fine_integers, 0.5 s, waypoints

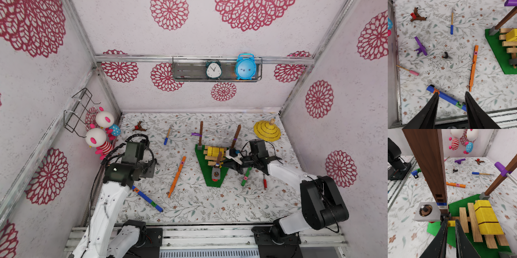R 297 -87 127, 14 88 -45, 99 -14 4, 14. L 247 270 205, 50 -6 -87, -14 -99 -1, 48. Camera -93 83 909, 62 -3 -79, -2 -100 2
29726,-8673,12721,-16623,-14850,-10616,1421,24745,27017,20515,30027,-2238,8038,4782

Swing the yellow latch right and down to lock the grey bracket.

30005,-11034,13829,-12887,-13184,-13740,1310,24719,27029,20490,30035,-2234,8018,4812
